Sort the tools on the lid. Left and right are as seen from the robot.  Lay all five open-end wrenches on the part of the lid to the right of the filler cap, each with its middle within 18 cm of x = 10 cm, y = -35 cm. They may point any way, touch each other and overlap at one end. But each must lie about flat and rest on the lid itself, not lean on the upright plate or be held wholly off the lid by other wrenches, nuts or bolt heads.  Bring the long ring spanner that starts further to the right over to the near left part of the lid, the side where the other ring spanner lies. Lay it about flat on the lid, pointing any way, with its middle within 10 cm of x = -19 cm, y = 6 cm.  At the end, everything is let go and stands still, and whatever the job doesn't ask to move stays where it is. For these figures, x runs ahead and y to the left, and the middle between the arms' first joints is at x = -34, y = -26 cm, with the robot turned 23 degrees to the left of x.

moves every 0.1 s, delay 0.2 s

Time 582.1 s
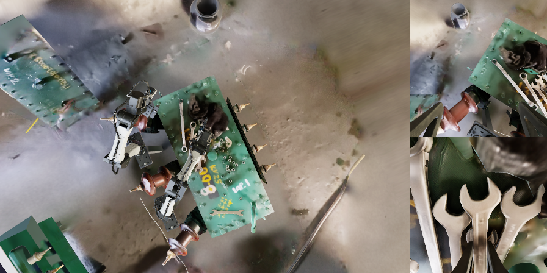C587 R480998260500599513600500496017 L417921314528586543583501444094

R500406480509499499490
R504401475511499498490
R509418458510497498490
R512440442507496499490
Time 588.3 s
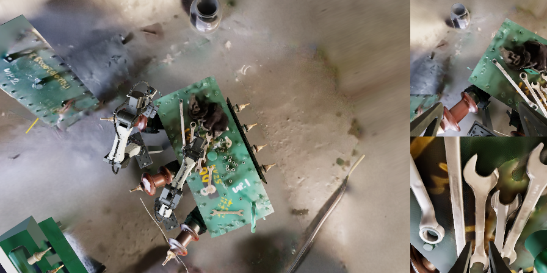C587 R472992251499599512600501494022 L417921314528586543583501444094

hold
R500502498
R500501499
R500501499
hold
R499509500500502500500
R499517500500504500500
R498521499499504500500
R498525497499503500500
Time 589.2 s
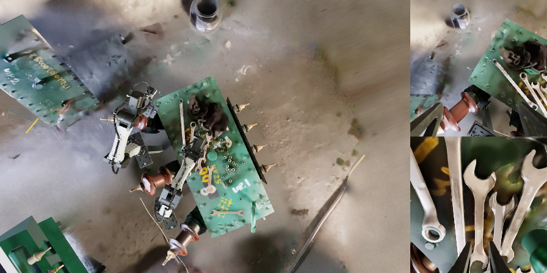C587 R472991252500599513600501493022 L417921314528586543583501444094

R498524497
R498525497
R498523497
R497524496497501501500
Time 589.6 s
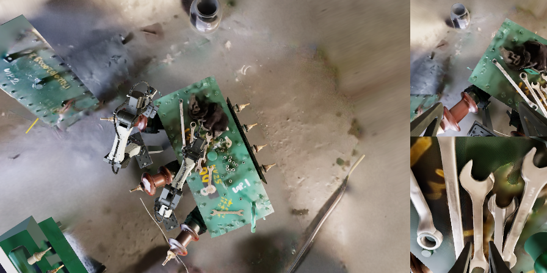C587 R472993252501599515600500491022 L417921314528586543583501444094

R497525495496501502500
R497526495496501502500
R496526494496501502500
R496526493495501502500
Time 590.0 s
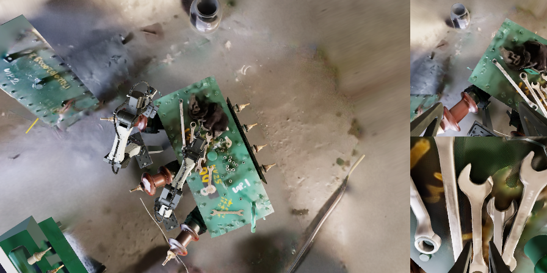C587 R473994253502599516600500491022 L417921314528586543583501444094

R495525492495500502500
R495525492495500502500
R495525492495500502500
R496524493495500502500
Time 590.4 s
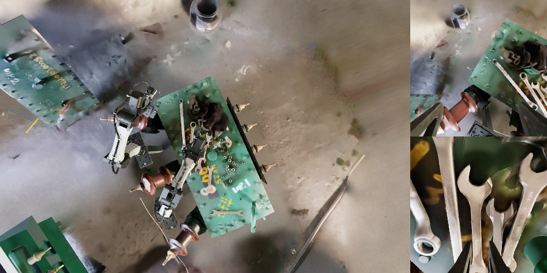C587 R473994253502599517600500490022 L417921314528586543583501444094

R496521494495500502500
R497515496497500501500
R498506498
R499502499
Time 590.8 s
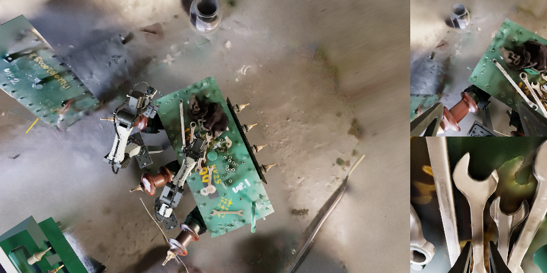C587 R472999251500599513600501490022 L417921314528586543583501444094

R499502499
R499502499
R499502499500500501478
R499502499500500501478
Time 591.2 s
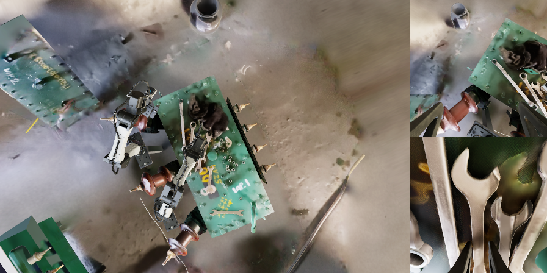C587 R472999251501599513600501490022 L417921314528586543583501444094

R498501499499500501486
R498501499500500501486
R498501499500500501486
R498483499
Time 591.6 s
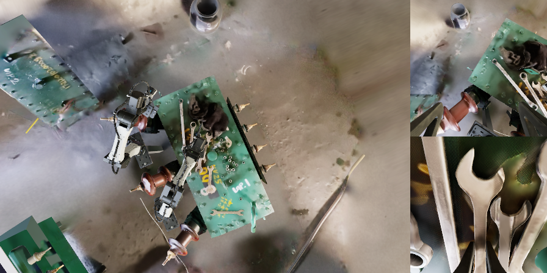C587 R472999251501599513600500490014 L417921314528586543583501444094

R498465499
R502442496
R507420496
R520416486
R528418473
R544439454501500500490
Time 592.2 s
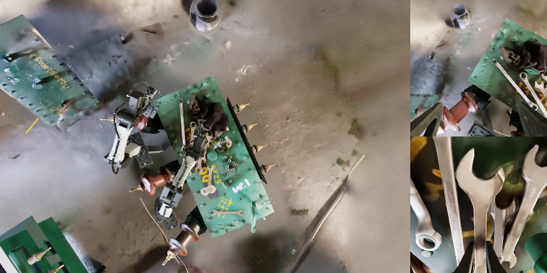C587 R474988253501599512599500490014 L417921314528586543583501444094

R553458444500500501490
R558474441500501501490
R560480443501501501490
R559482447503501501490
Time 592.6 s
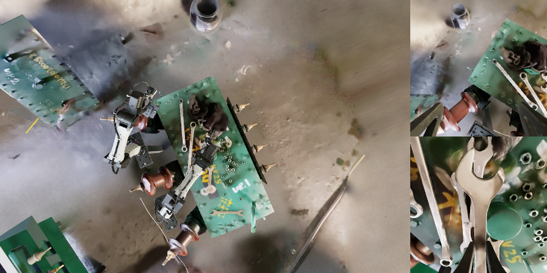C587 R492979238502599510598500483014 L417921314528586543583501444094

R559485450503501501490
R560491453503502501490
R559499454503502503490
R551508458503502504490
